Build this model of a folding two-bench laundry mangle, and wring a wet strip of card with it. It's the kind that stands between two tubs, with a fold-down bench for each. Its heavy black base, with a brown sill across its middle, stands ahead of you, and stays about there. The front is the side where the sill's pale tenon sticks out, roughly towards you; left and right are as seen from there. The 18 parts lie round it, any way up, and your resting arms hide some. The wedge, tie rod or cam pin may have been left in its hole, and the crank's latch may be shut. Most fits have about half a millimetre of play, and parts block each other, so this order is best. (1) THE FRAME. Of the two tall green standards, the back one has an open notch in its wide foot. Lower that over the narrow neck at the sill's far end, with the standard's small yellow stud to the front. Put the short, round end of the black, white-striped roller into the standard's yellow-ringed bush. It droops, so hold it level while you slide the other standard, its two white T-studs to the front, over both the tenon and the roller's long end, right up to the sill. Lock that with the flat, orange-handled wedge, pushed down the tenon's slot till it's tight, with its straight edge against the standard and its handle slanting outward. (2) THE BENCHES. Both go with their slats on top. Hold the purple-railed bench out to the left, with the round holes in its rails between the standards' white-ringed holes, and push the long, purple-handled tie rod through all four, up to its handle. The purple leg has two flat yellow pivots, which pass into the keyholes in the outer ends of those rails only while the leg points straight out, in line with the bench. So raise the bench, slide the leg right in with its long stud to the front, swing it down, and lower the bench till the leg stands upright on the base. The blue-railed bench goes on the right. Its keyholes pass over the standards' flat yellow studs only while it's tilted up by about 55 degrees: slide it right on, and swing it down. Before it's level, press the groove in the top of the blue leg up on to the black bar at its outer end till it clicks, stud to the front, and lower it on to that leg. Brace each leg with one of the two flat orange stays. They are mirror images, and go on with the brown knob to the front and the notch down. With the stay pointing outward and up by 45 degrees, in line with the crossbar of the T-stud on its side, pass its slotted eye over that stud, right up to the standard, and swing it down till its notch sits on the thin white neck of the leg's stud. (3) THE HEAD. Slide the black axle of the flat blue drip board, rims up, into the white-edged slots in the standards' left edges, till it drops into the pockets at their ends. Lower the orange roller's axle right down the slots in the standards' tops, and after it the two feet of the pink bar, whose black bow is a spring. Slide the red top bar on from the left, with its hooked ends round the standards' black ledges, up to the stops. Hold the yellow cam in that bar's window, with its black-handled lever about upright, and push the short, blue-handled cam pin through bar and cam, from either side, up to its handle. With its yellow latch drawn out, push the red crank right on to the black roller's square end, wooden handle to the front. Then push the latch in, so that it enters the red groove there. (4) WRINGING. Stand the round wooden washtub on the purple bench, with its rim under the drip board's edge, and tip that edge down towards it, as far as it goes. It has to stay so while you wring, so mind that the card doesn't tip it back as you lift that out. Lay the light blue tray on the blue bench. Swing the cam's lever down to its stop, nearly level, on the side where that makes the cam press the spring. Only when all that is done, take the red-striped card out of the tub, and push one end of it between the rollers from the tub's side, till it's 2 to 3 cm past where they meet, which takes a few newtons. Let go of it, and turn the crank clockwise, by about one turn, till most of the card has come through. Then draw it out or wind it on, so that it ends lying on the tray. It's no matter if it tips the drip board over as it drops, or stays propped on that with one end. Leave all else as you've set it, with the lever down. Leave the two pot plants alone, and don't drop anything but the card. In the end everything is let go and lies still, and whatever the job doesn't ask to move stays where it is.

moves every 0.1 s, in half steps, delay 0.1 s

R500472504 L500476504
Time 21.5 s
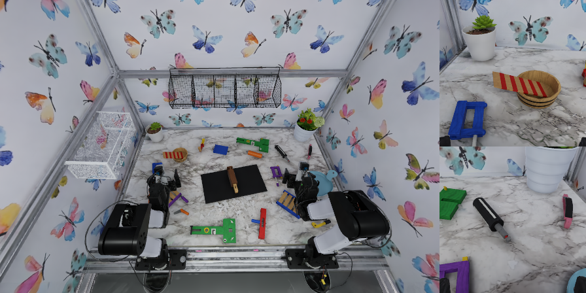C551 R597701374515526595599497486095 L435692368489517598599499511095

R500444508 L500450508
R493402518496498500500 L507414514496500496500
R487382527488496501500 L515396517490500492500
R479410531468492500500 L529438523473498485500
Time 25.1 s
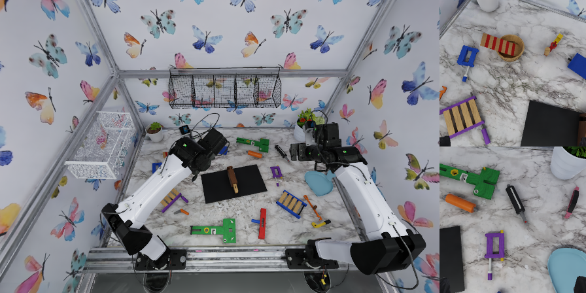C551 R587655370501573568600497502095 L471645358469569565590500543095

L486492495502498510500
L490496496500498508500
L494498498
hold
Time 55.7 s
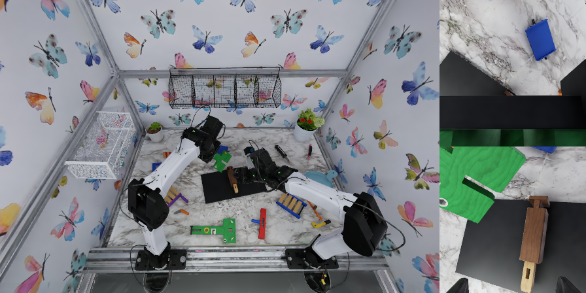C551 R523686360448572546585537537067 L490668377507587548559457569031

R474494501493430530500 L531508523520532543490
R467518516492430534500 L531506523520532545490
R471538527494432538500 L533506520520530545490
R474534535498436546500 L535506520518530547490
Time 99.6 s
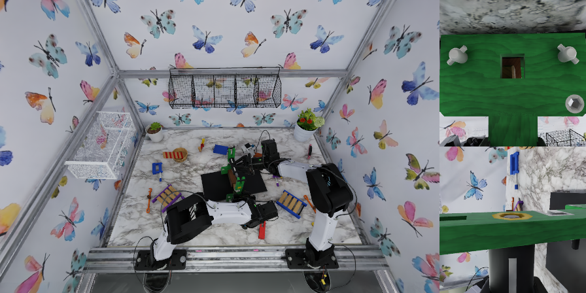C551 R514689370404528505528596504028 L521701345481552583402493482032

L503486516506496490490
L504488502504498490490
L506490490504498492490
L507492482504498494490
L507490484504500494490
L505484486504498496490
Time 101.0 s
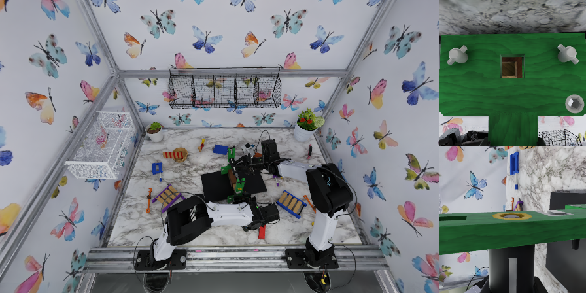C551 R514689370404528505528596504028 L522700343481553583402497480032

L506466502506500496490
L506468502506500494490
L504474502504500496490
L500482502
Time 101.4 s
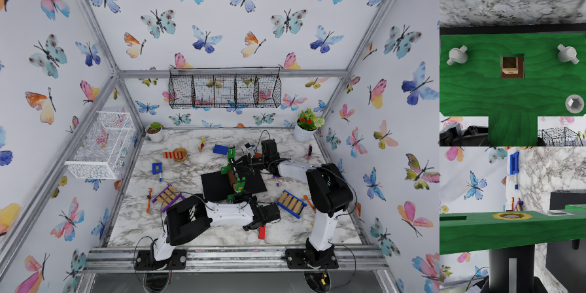C551 R514689370404528505528596504028 L522698343481552583402497480032

L500492502
hold
hold
hold
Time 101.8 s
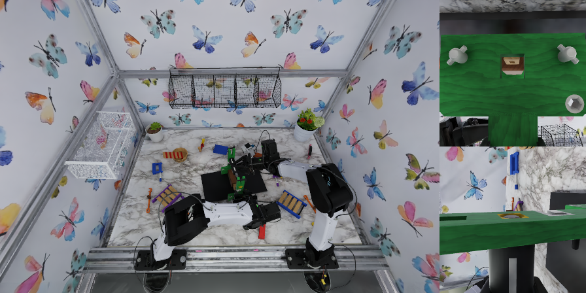C551 R514689370404528505528596504028 L522696343482551584402499480032

L500504508
L497506516
L497508518
L497508518502500500490
L495512518
L495518516
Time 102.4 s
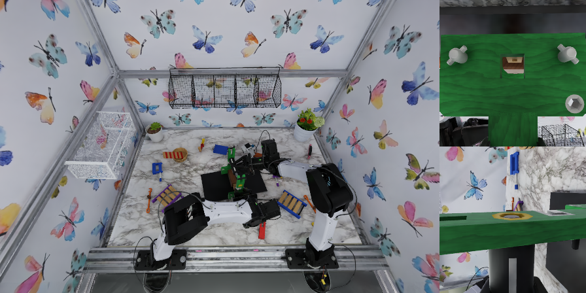C551 R514689370404528505528596504028 L523695345482551584402499480032

L493520514
L492522510
L494524508
L494524506
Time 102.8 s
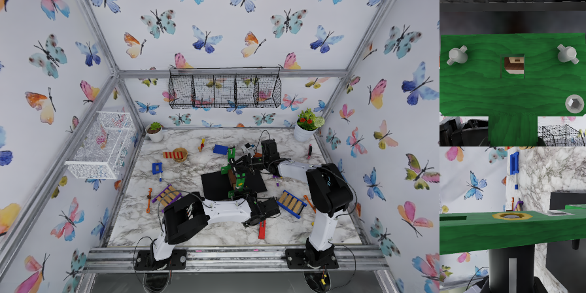C551 R514689370404528505528596504028 L523696347483550585402500480032

L494522506
L492520504
L490522504
L490522504
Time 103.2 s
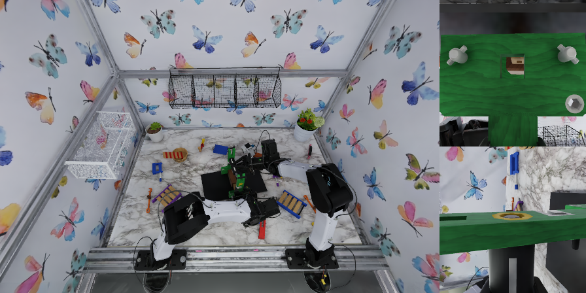C551 R514689370404528505528596504028 L523696347483550585402501480032

L492518502
L498512502
L500510500
L500510500
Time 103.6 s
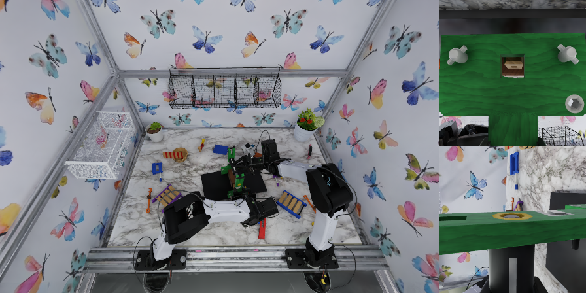C551 R514689370404528505528596504028 L522697347483550585402500480032

L498510500
L500508500
L498508500
L500504500
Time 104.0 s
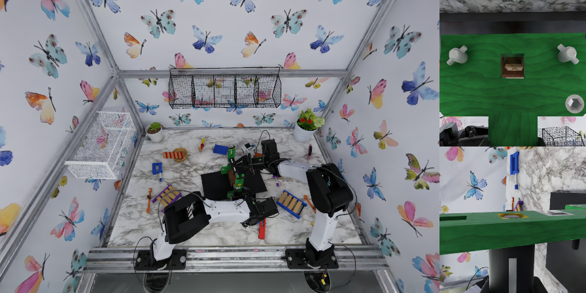C551 R514689370404528505528596504028 L522698347482550585402499480032

L500502500
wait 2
L500506500
L500512500498500500490
L500512500
L500510500
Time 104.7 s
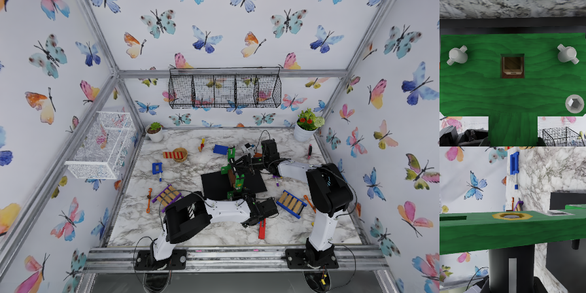C551 R514689370404528505528596504028 L522699348482550585402499480032

L500506498
L502504498
L502504498
L502504498
L502504498
L502504498
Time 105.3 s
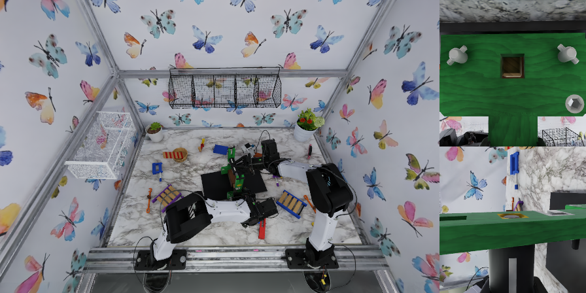C551 R514689370404528505528596504028 L522700348482550585402498480032

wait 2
L500502504
L498500510
L497500512
L495498516
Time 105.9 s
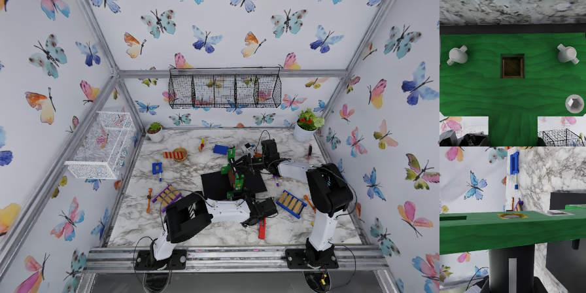C551 R514689370404528505528596504028 L522700348482550584402499480032

L495498516
L497498512
L498498508
L498498506
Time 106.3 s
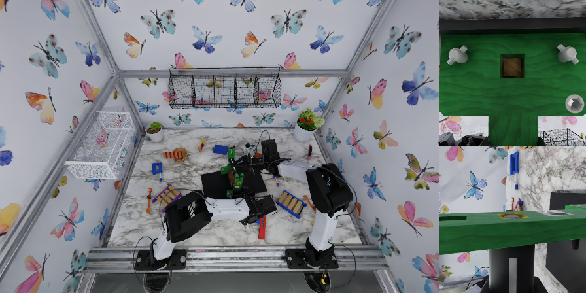C551 R514689370404528505528596504028 L521700350482550585402498480032

L498498504
L498498502
hold
hold
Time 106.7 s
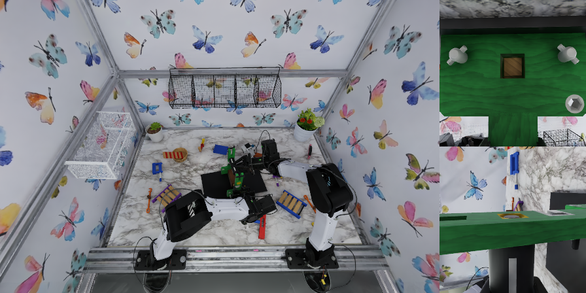C551 R514689370404528505528596504028 L521700350482550585402498480032

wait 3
R500500500500500500514 L490488510504494502490
R500500500500500500514 L479478517512490507490
R500500500500500500513 L479474517516488507490
R500504498 L479470517522488509490
R500508498 L477472525520492507490
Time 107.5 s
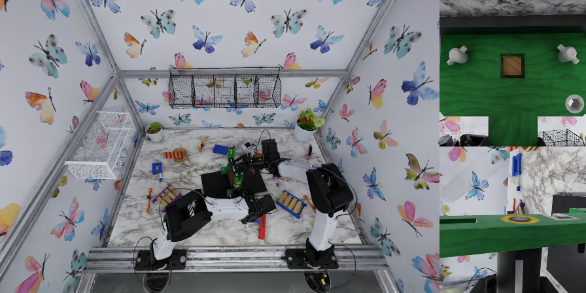C551 R514688371404527506527596506040 L521700351482550585402499480032

R500508498 L476472533520496507490
R502508498 L476474543516496505490
R502508498 L476476549510496502490
R500508498 L475478553506492500490
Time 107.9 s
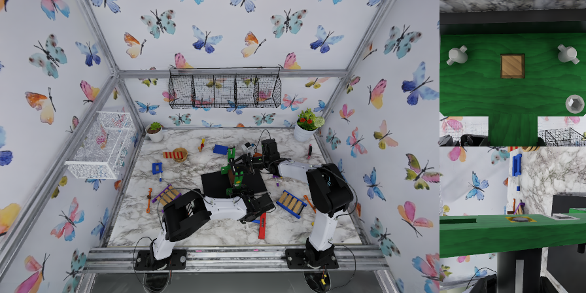C551 R514688371404527505527596506040 L521700353483549586402499481032

R500506498 L476478551502490500490
R500504498 L478480545504488500490
L478480543506484500490
L480480535510482500490
